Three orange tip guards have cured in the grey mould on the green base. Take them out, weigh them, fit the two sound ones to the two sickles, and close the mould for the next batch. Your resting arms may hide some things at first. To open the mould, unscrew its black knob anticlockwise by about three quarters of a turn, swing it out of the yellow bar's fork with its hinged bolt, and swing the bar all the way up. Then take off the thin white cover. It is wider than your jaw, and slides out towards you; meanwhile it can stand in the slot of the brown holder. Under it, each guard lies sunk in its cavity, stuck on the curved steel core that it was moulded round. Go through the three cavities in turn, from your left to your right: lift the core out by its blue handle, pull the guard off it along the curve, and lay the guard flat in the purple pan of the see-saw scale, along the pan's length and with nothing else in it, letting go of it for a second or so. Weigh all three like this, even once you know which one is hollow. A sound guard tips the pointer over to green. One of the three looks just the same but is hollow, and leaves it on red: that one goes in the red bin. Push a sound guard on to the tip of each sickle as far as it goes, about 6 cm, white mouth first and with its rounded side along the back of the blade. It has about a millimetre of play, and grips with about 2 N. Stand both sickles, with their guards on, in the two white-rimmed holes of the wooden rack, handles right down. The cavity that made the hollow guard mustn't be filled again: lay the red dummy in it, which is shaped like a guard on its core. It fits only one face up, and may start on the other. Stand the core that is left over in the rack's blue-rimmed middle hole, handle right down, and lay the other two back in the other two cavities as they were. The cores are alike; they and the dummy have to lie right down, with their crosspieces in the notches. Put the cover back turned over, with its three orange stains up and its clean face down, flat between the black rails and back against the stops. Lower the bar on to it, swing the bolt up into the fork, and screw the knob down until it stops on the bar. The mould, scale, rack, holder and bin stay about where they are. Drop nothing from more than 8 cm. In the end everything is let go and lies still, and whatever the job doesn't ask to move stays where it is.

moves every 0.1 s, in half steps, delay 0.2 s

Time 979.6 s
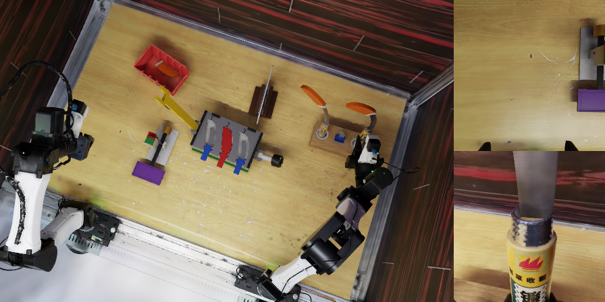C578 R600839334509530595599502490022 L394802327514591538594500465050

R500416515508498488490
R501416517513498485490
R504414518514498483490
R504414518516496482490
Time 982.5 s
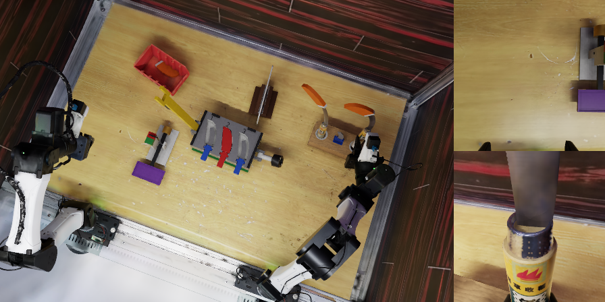C578 R598834334509534594600500491022 L394802327514591538594500465050

R499492489
R500494491
R500494491
R501494493
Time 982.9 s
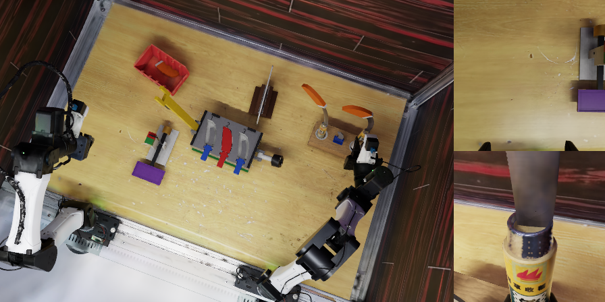C578 R598834333509532594600499491022 L394802327514591538594500465050

R501494493
R503494492
R503494492
R501494493
R501490497
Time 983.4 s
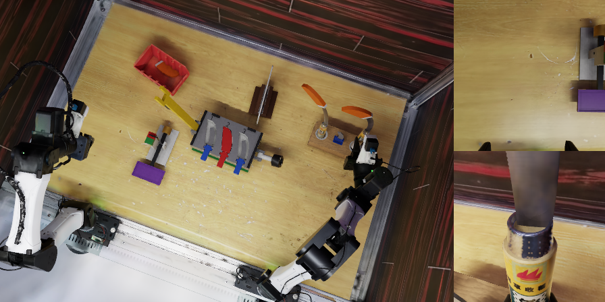C578 R598834333509532594600499490022 L394802327514591538594500465050

R498486501
R496486502
R496486502
R498488501
R498490501
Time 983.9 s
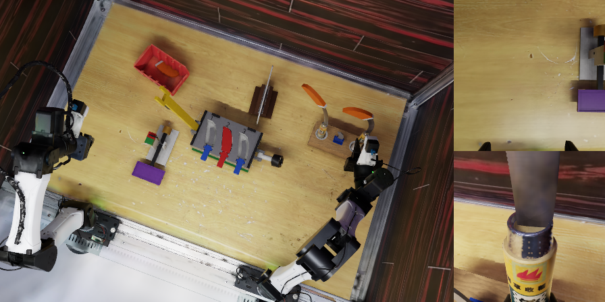C578 R598835332510533594599499490022 L394802327514591538594500465050

R501492502
R501494502
R503494501
R503496501
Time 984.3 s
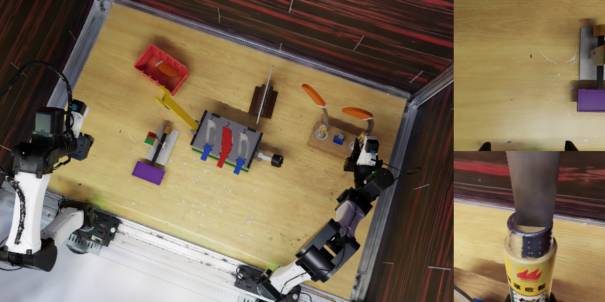C578 R598834332509532594600499491022 L394802327514591538594500465050

R503496501
R503496501
R503496501
R503496501
R501496502
R503496501
R503496501
R503496501
hold
R503498501
R503500503
R503506503
R503510501
R503518501
R503526501
R502530499
